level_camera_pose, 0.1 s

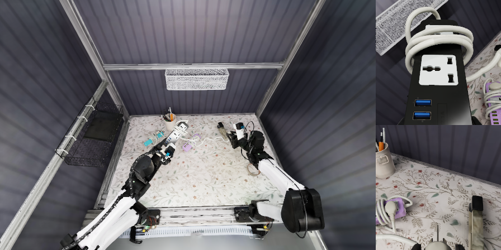R 253 695 488, -46 34 82, 87 2 49, 28. L -100 604 368, 43 5 90, 71 59 -37, 49. Camera 912, 0 78 63, 100 1 0
R563674372454534582587502549028 L475651342543505590571559463049

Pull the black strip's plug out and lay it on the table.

R563673372454533582587501549000 L475651343543505590572559463038
